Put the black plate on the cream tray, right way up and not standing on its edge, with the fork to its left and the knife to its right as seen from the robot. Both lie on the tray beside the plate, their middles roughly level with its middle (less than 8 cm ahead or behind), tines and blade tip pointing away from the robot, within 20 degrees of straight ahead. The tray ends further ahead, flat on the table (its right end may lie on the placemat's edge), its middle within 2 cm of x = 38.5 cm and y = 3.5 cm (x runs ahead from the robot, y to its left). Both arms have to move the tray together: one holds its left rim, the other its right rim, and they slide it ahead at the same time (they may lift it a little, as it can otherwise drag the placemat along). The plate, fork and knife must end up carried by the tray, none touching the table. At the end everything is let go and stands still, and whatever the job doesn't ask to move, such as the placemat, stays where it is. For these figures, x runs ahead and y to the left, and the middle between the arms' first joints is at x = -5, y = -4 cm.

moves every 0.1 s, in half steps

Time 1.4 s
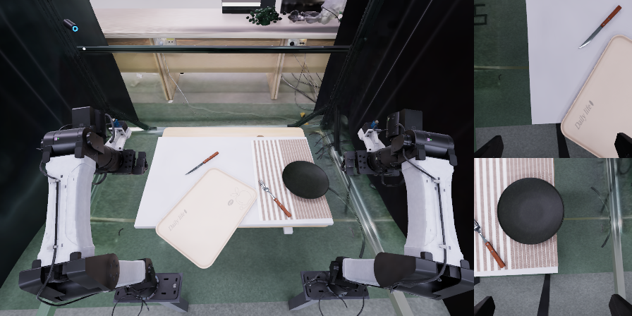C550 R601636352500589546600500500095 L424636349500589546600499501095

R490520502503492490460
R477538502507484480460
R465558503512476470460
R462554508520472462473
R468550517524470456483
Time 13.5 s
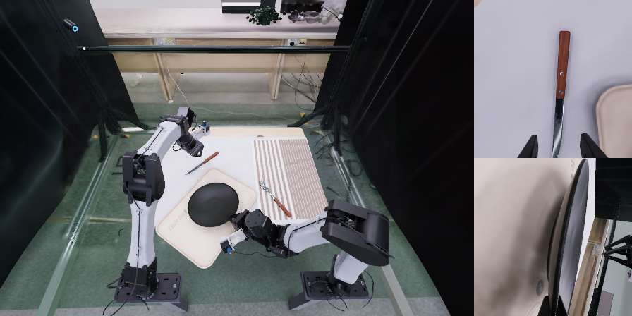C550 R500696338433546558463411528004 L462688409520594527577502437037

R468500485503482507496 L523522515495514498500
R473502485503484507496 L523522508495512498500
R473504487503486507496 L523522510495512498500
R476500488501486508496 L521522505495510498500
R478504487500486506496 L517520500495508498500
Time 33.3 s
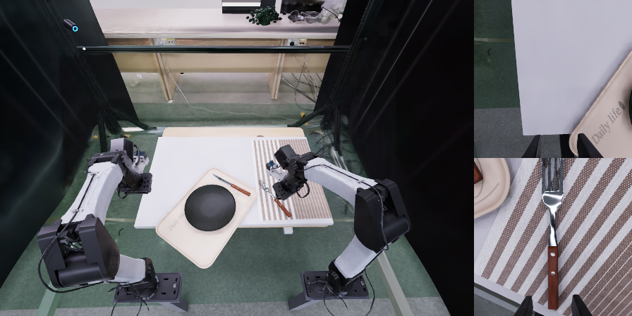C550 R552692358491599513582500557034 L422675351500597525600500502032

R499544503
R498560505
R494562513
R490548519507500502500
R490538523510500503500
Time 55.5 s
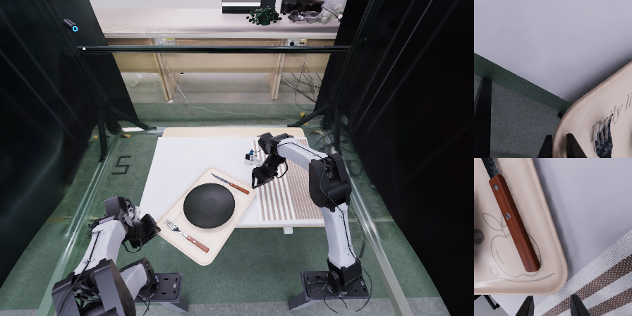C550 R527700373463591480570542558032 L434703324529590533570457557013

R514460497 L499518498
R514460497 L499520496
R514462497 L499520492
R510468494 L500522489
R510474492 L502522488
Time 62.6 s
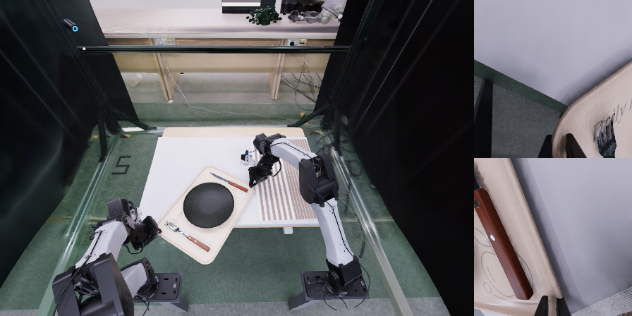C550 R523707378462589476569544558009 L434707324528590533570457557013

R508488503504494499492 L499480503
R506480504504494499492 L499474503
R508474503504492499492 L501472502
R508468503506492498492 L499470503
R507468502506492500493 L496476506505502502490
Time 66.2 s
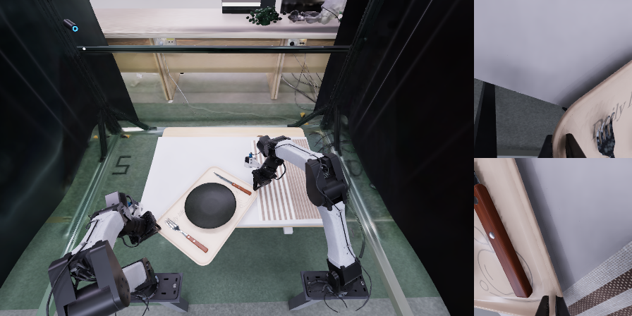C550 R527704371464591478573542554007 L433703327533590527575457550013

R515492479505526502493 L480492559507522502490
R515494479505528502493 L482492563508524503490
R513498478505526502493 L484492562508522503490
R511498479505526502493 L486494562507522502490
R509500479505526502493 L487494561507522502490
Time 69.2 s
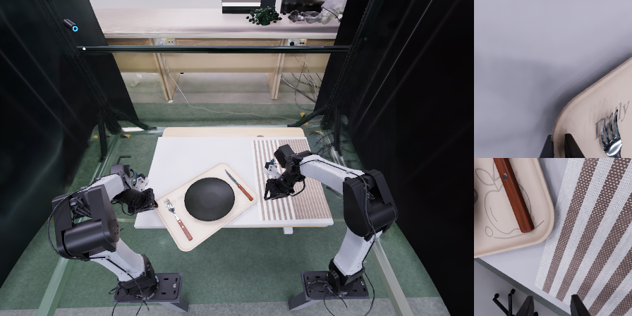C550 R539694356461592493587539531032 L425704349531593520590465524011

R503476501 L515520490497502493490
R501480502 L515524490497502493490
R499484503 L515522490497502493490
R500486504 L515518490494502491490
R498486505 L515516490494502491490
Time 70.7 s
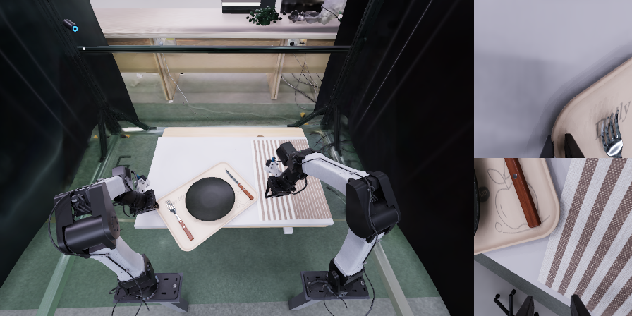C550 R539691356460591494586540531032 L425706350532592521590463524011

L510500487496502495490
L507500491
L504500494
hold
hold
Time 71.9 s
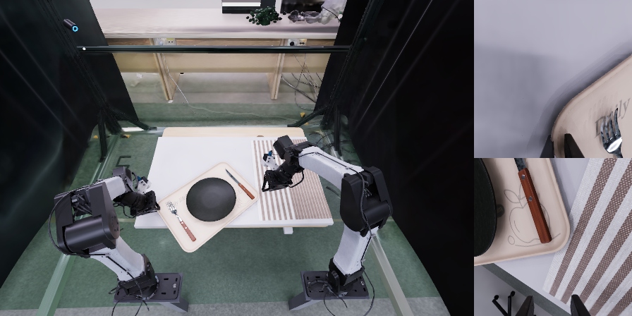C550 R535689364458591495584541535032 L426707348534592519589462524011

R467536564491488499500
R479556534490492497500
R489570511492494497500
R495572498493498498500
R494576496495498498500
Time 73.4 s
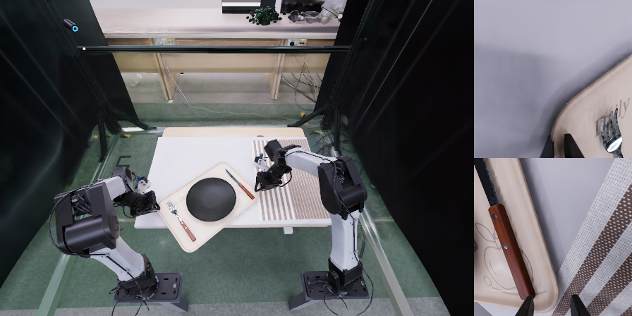C550 R530704371458590492583542538032 L426707348534592519589462524011

R497534488492502497500
R497534488492502497500
R498530490492500497483
R500518494495500498483
R500512496497500497491
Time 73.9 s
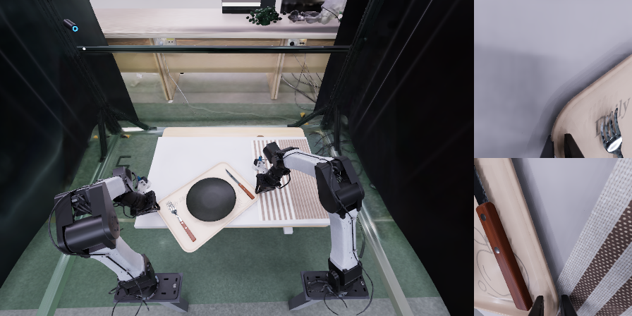C550 R529707370458590490583543536016 L426707348534592519589462524011

R502508499
R504506499
R504506499
R504506499499500496493
R504506499499500496493
R506506500
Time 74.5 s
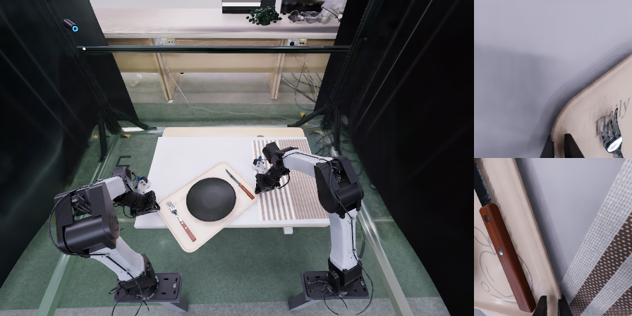C550 R529707370457590490583544535011 L426707348534592519589462524011

R506506500
R506506500
R506506500
R506506500501498497490
R506506500501498497490
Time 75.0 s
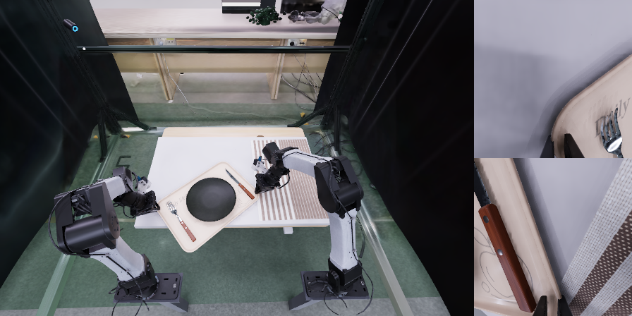C550 R529707370457590489583544534010 L426707348534592519589462524011

R506506500501498497490
R506506500
R506506500
R506500500 L501492502
R506494500 L501486502
R506486500 L499480503
R506480500 L499474503
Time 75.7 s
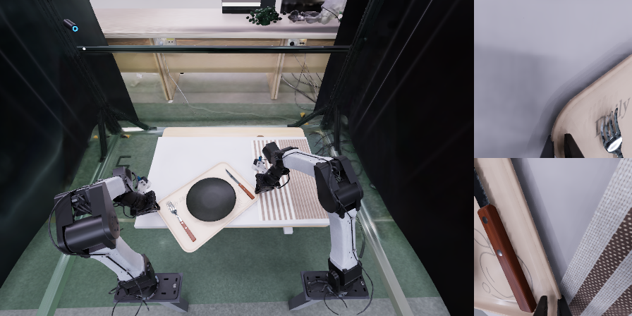C550 R529707370458590489584544533010 L426707348534592519589462524011

R506474500503496497491 L499466503
R506468500504494499491 L499462503
R506468500504494499491 L499464503
R505468502506494500491 L496468506
R504470505506494500491 L495472510506498504491
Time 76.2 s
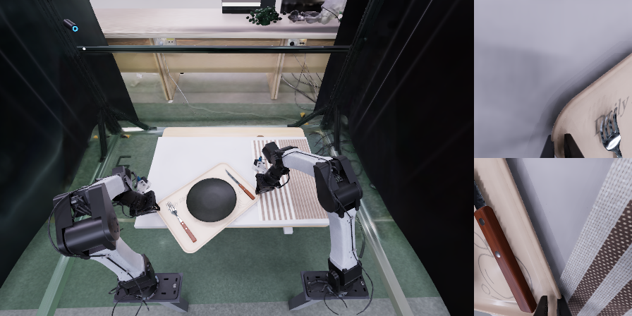C550 R529707369459590487584543532009 L427705346535592516589462525010

R502468506509494501491 L495474515506498504491
R502468506509494501491 L493474516508498503491
R502470506509494501491 L493476516508498503491
R502470506509494501491 L494478517508498503491
R501470508510494503491 L492482518508498503491
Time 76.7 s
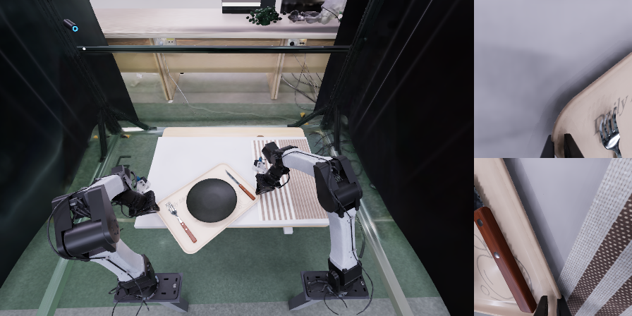C550 R529706368459590486585543531009 L427703345536592515589462525010

R500472511510494503492 L491488521508498503491
R501474508510494503492 L492492518508498503491
R502478506509494501492 L493496516506498504491
R501484502507494502492 L494500511
R501492502505494502492 L493502509
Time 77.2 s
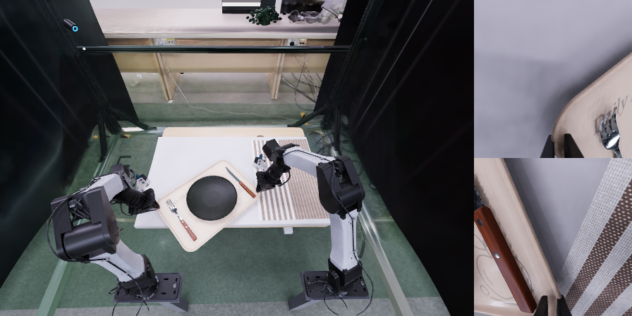C550 R530703370460591489585541533009 L428701347536592517589461524010

R498496501503494503492 L492504507
R497500499501494504492 L491504506
R497500497501494504492 L489506504
R495500498 L489504504
R497500497 L490504502
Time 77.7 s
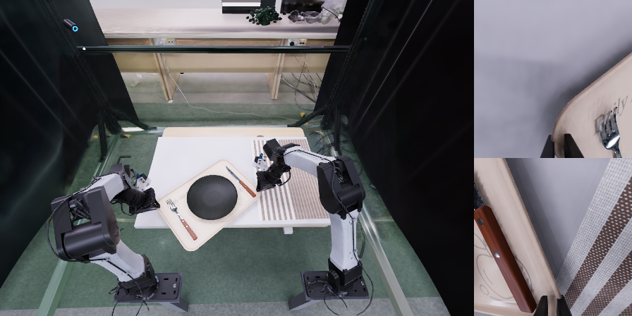C550 R530703370460591490585541534009 L428701348536592518589461523010

R496500495 L490504502
R496500495 L492504501
R498500494 L491504499
R498500494 L491504499
R498500494 L493504498
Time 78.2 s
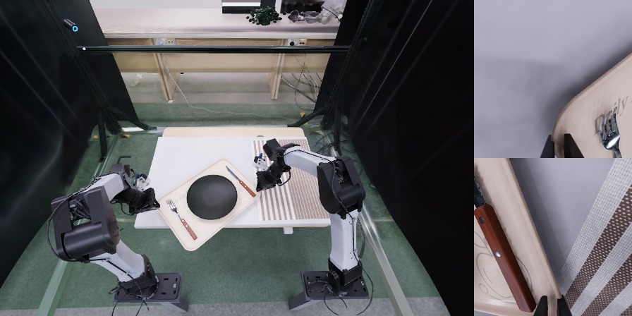C550 R530703370459591490584541536009 L428701348536592518589461523010

R500500494 L493504498
R500500494 L494504500
R500500494 L494504500
R500500494 L494504500
R500500496 L494504500
R500502496 L494504500
R500502496 L496504500
R500502496 L496504500
R500502496 L496502500
R500502496 L496502500
R501502497 L496502501
R501502497
R501502497
R501502497
R501502497
R506502489497506499491 L499502503500504500491
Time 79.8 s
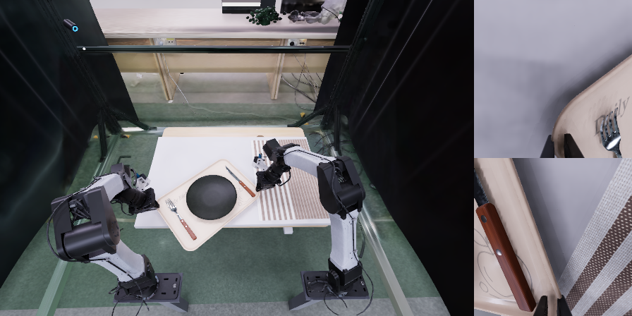C550 R529703370459590490583542537010 L427701348534592518589462524010

R510502481497508499491 L501502504500506500491
R514500469497514497491 L505502507502510499491
R518500463499518496491 L507498512502514499491
R519500460499520496491 L508494516504518499491
R518502465499520496491 L510492520504518499490
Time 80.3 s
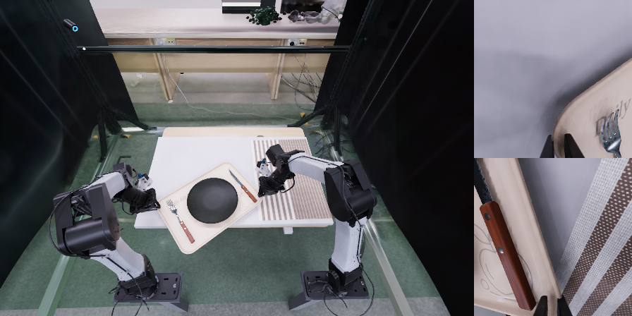C550 R531702363457590492584543532010 L428702348535592515591462520011

R515504473499520496491 L509492518504516499490
R513508484498516494491 L508492514504512499490
R511508485498514494491 L509494512504512499490
R510508487498514494491 L508494510504510499490
R510508483496514495491 L508494510504512499490
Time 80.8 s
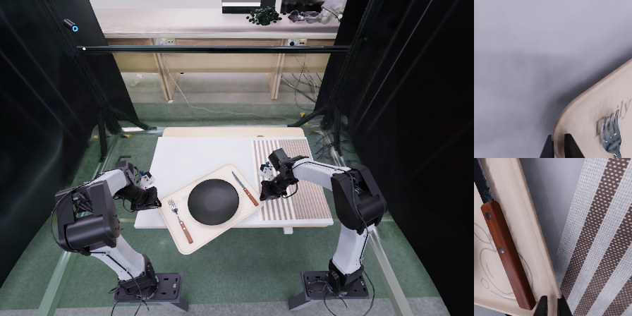C550 R533702358456590495586543528010 L429702349536592513592462515011

R510508483496516495491 L508494510504512499490
R510508483496516495491 L509494512504512499490
R510508483496516495491 L511494511504512499490
R509508490496514495491 L508494510503510497490
R507508495496512495491 L506494509503508497490
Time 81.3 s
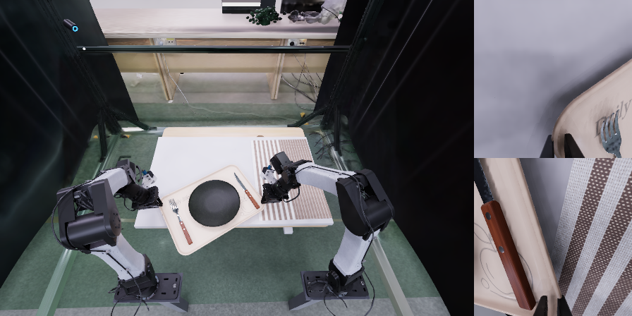C550 R534702355456590496587543525010 L429702350536592512592463511011

R504510500496510495491 L506494509503506497490
R506510500496510495491 L507494506503506497490
R506510500496510495491 L507494506503506497490
R506510500496510495491 L506494504503506497490
R506510500496510495491 L507494506503506497490
R506510500495510493491 L507494506503506497490
R506510500495510493491 L507494506503506497490
R506508500496510495491 L506494504503506497490
R506508500496510495491 L507494506503506497490
R506508500496508495491 L506494504503506497490
R506508500496508495491 L508494503503506497490
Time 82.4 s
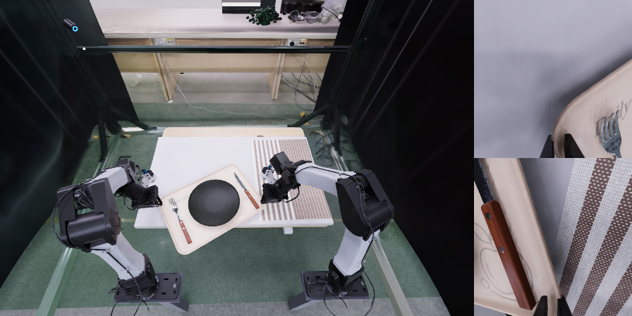C550 R533702355456590497587543524010 L429702351536593512592463511011

R506508500496508495491 L509496501503504497490
R506508500496506495491 L508496499503504497490
R506508500496506495491 L508496499
R507506502497506497491 L508496499
R507506502497504497491 L508496499
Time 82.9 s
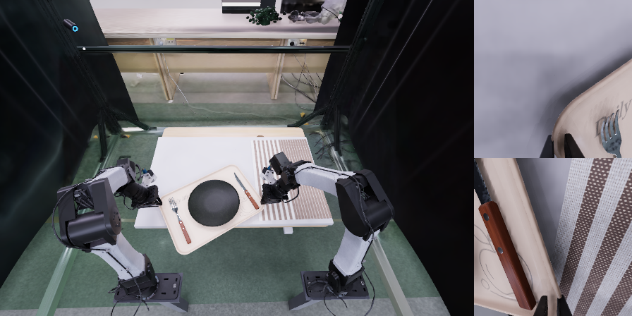C550 R533702355457590496587543522009 L429702351536593512592463510011

R507506502 L508498499
R504506500 L508498499
R503506501 L508498499
R503510501 L506502500
R503512501 L506506498
R501518502 L507510497
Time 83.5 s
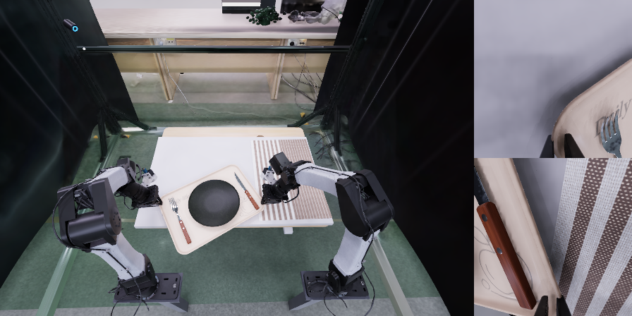C550 R534702355457590496588543521009 L429702352536593513592463509011

R501520502 L507514495
R500524500 L507518495
R502526499 L508522493
R502528499 L508524493
R500528500 L508526493
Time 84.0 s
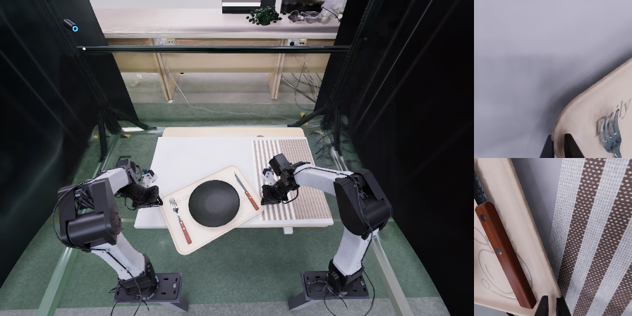C550 R534704355457590496588542521008 L429703352535592514593463508011

R500524500 L506522493
R500518500 L508518493496500495490
R500514500500498500516 L508516493496500495514
R502514499500498500516 L507514491496500495513
R497512499501500502513 L511514489495500493511
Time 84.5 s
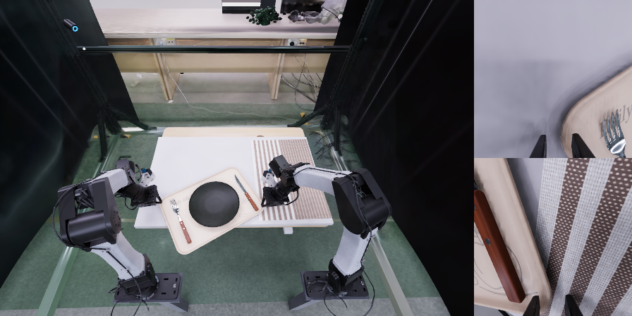C550 R536706354461592496589538523023 L425705355530594519594468509023

R485506506501504508500 L530512473488504485500
R483504507499504509500 L537512468487506484500
R486504508498504507500 L535510469487506484500
R490504506498504507500 L529508471488504485500
R490504506500504506500 L523506476491504488500
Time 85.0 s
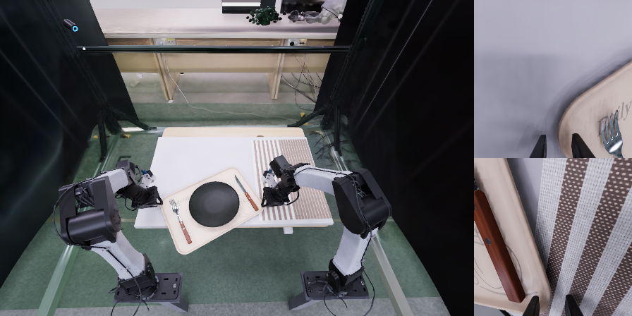C550 R536706354460592495589540522023 L427706353534593515593464510023

R490504506500504504500 L517504483495504493500
R492504507 L510502492
R494504507
R495504504
R495504504 L497498503
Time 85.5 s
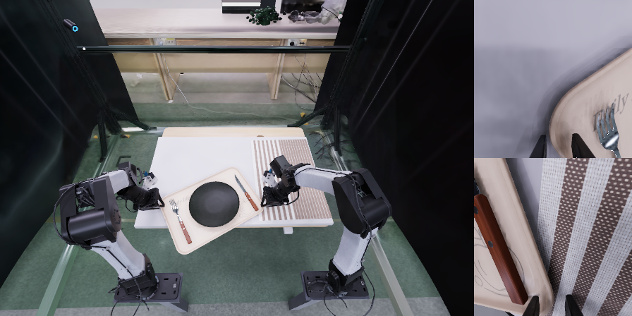C550 R535706354458591495589542520023 L429706351537592513592462510023

R495504504 L497498503
R496504506 L497498503
R496504506 L497498503
R496504506
R496504506
R496504506
R496504506
R496504506
R507482506 L491478499
R515462505 L483456496
R515420511502496499500 L482414492501496502500
R511376517504492500500 L483378490503492501500
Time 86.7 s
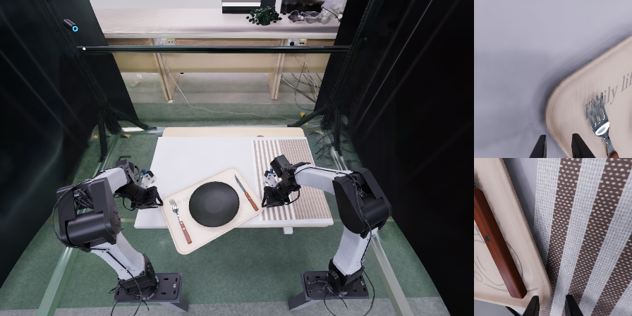C550 R536704354460591493589541519023 L428700351537592513592462509023

R490376545507484502500 L503396464502480499500
R474396560510476503500 L524434437497470497500
R466438561504468500500 L543476412490460491500
R467476552497464497500 L549498412489456487500
R482488524495472498500 L534502446492464490500
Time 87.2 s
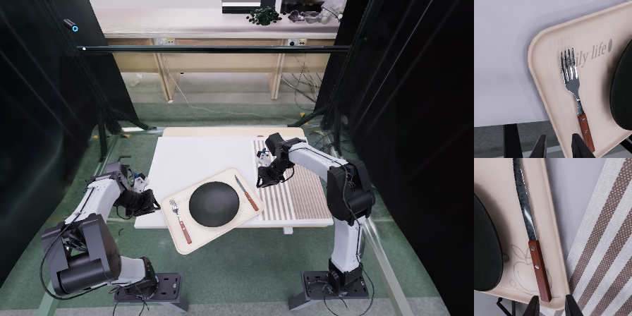C550 R530693369460591492586540532023 L433689338534592520589461524023

R483478522496474501509 L530498460496466491509
R481466523499476503509 L526498468496468491509
R473462536502476506505 L528500463499470492505
R480468521500480504500 L522498474500476494500
R487470505497482503500 L518500480500478494500
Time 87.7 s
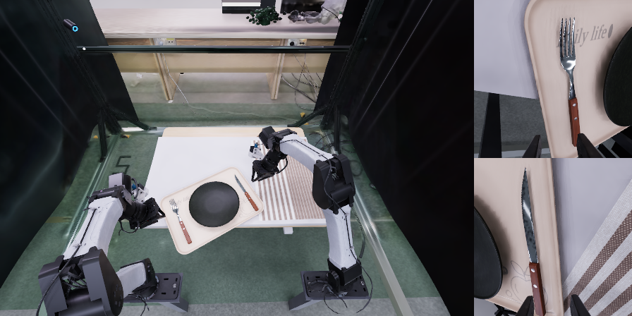C550 R526694377462592488582539541031 L438689331534591524583459537032

R489470500497484503500 L515500483497480493500
R488468503500486504500 L516502481497482493500
R487468501500488506500 L513500484500484494500
R487470501500488506500 L513500484500484494500
R486470501500488506500 L513502484498486494500
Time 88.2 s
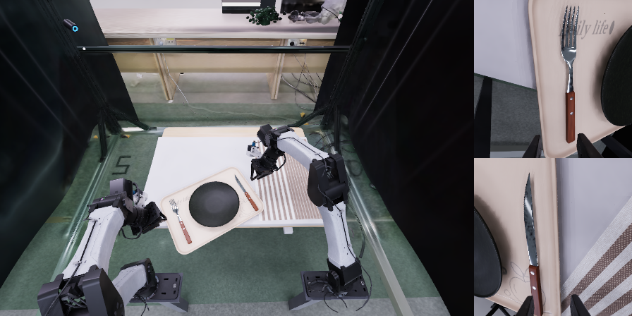C550 R525694379463592485580539545031 L440689327534590527579457544032

R484470504500488506500 L513502484498486494500
R486470501498490507500 L511502485498488494500
R490468495498492507500 L509502490499490496500
R492468490498492507500 L507502495497492497500
R492468490500494506500 L504502499497494497500
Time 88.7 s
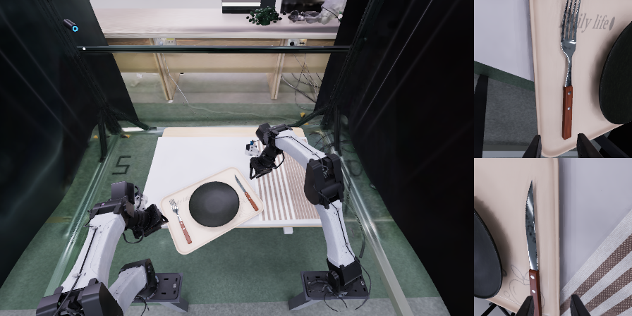C550 R525694380463592484579540546031 L442689325534590528576456547032

R493468492500494506500
R491468495500494506500
R491472495502496506500
R494480496
R498490494
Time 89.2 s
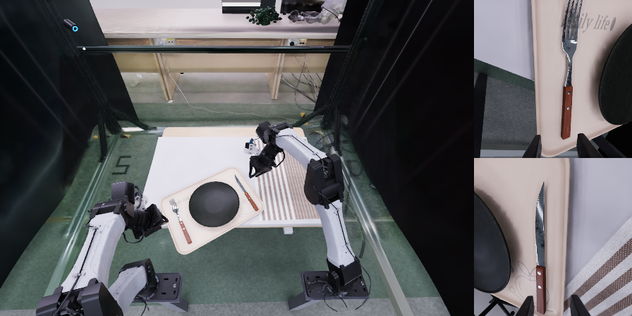C550 R524691380462591483577542548031 L442689325534590528575456549032

R499492496
R499492498
R500492500
R500492500
R501492502
R501492502
R501492502
R500494500
hold
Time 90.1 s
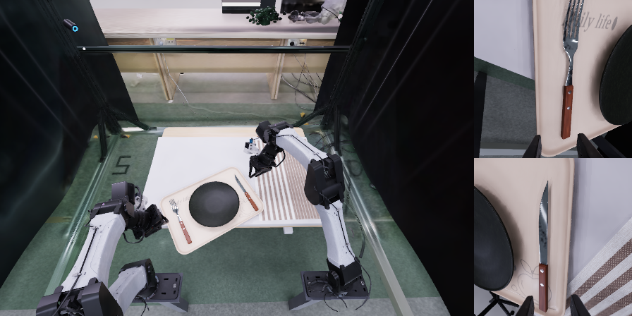C550 R523690379461591483577542548031 L442689325534590528575456550032

hold
R501504502
R501504502
R501504502
R501504502
R501504502
R502504499
R500504500
R502504499
hold
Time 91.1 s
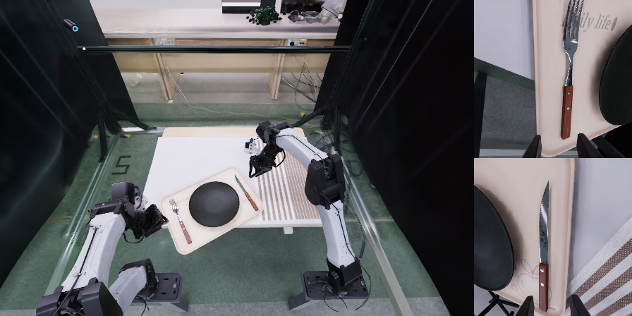C550 R523690379461591483577542548031 L442689325534590528575456549032

hold
R499522498 L496522506501502502500
R497544497 L494544511501502504500
R495560498500502500500 L490560517502502506500
R490558502503504501500 L486562525506504509500
R486546508505504502500 L486550531510502509500
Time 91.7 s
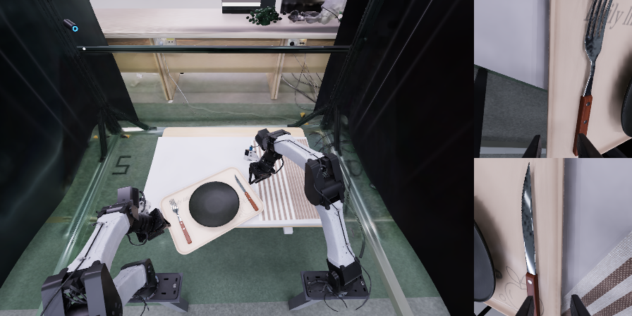C550 R524700377462591481578542547031 L442699325535590525575457551032

R482538509505502502500 L489538532513502510500
R483528511505502502500 L493526531513502510500
R486528508 L495522526509502507500
R490530502 L495520521507500506500
R494532500 L496518517504500505500
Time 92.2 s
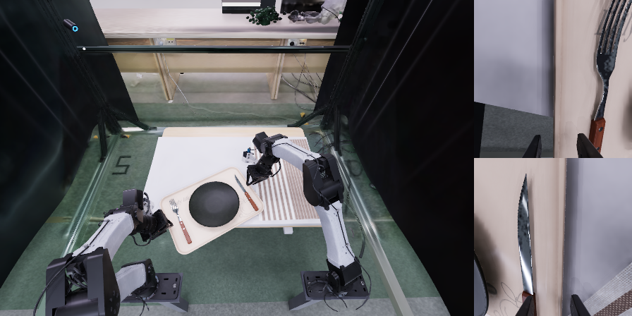C550 R521703378461591484577542547031 L442705329534590528576457548032

R493534498 L497516514504500505500
R495536498 L498516512502500506500
R497532497 L497512508502500506500
R499528498 L496506506
R499526498 L494502507
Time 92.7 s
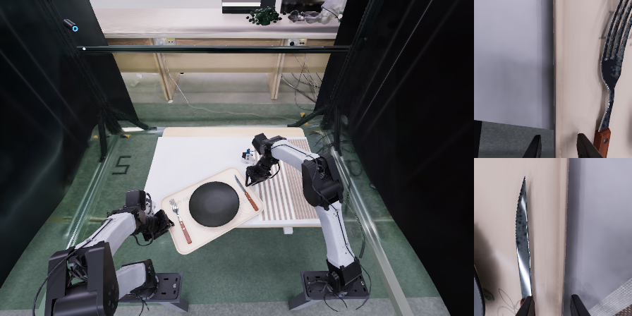C550 R520705378460591485577542548032 L443707330533590529576456548032

R501524497 L493502505
R500524496 L494502502
R500524496 L496502501
R500520496497500497483 L496502501500500504484
R501510497499500498483 L496500501499500503484
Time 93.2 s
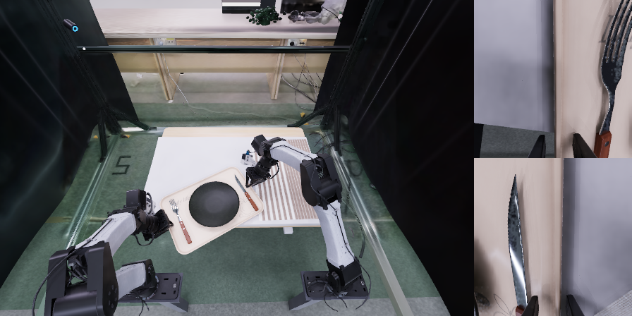C550 R520707378461591484578542547020 L442708330532590529577458547021

R502508499499500498491 L498500501501498502491
hold
hold
hold
R502502499500500500493 L498500501500500500493
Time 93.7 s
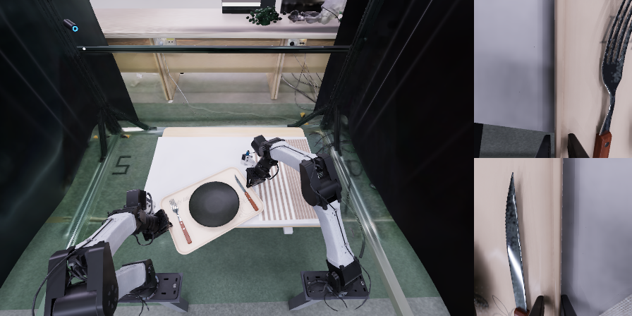C550 R520708378461591484578542547013 L442707330532590529577457548015

R503502501500500500493 L498500501500500500493
L497500499500500500495
hold
hold
L499500498500500500504
R500500500500500500490 L499500498500502500490
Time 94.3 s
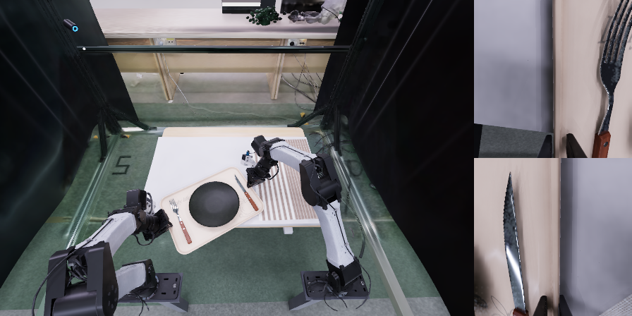C550 R520708378461591484578542547010 L442707330532590529577457548014

R500500500500500500490
R500500500500500500491
hold
hold
R500494500 L501494497
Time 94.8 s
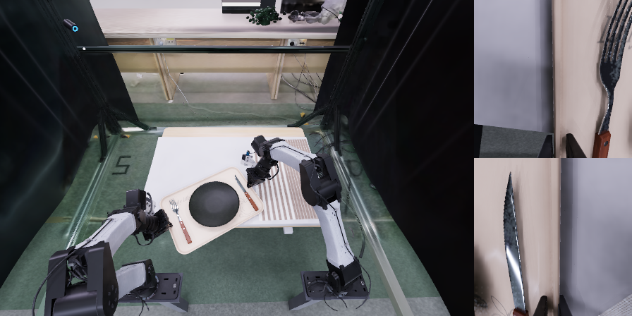C550 R520708378461591484578542547010 L442707330532590529577457547013

R500486500 L502488499
R500480500 L501482497
R500474500 L500476500
R500468500 L501470502
R500462504 L500466506501500502489
R498462507 L499468509
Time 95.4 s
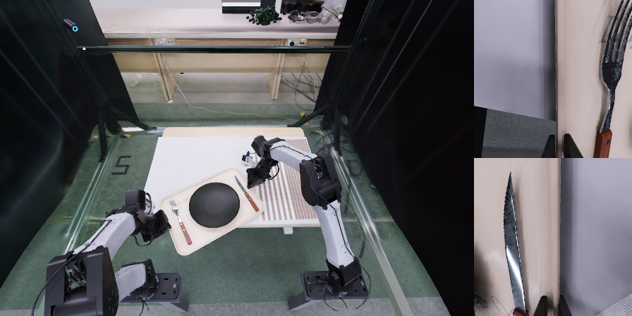C550 R521707376461590481578543546010 L442706328532591527577459548009

R499462509 L499472513504498500492
R498464512506500500491 L498476518506498500492
R497466514507500502491 L497478519506500500492
R497466514509500501491 L497478520507500502492
R496466517509500501491 L497478520507500502492
